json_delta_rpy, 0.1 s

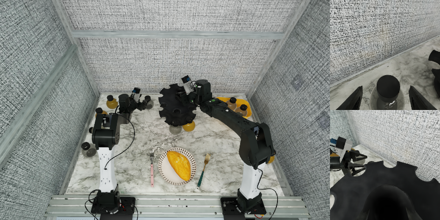R 518 -17 252, 69 61 -39, 66 -75 -1, 38. L 605 203 121, 81 -56 -19, -57 -82 0, 67. Camera -126 66 888, 63 0 -77, 0 -100 0

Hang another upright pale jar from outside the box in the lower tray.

{"right": {"grip": 0.34}, "left": {"position": {"x": 2.0, "y": 0.1, "z": -2.8}}}
